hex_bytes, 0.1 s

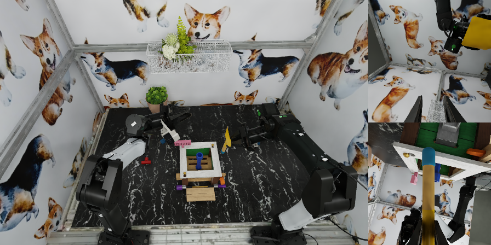R 174 652 437, -86 52 3, 9 20 -98, 16. L 4 510 476, 96 -25 8, 25 97 1, 28. Camera 891, -1 76 64, 100 1 0

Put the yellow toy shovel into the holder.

82A80D81A801805827FFF800800800800800800B33
